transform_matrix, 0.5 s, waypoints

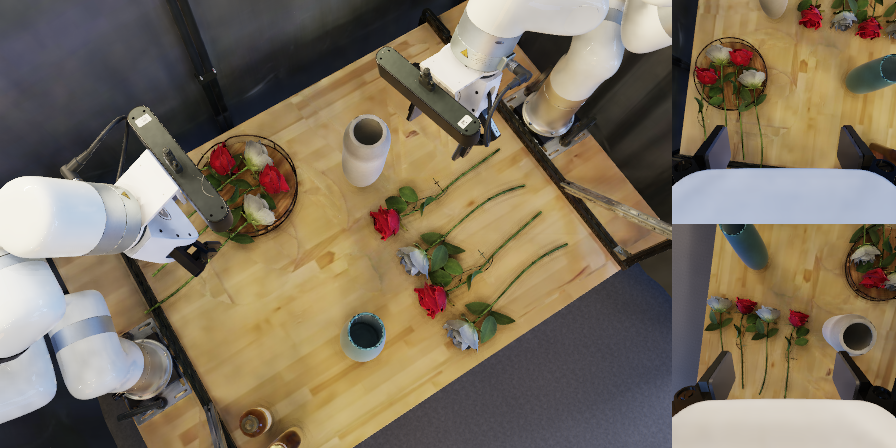R -19 -111 434, -14 30 -94, 98 17 -9, 89. L 43 275 483, 4 -38 -92, -99 -11 0, 89. Camera -252 230 1258, 23 -15 -96, -55 -84 0
right matrix: -0.131 0.982 -0.139 -0.019 0.939 0.168 0.299 -0.111 0.317 -0.092 -0.944 0.434; gripper: 0.089
left matrix: 0.104 -0.994 0.040 0.043 -0.917 -0.111 -0.383 0.275 0.385 0.003 -0.923 0.483; gripper: 0.089

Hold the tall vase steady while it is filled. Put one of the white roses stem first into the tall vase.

right matrix: -0.326 0.861 -0.391 0.042 0.883 0.425 0.200 -0.095 0.338 -0.280 -0.898 0.399
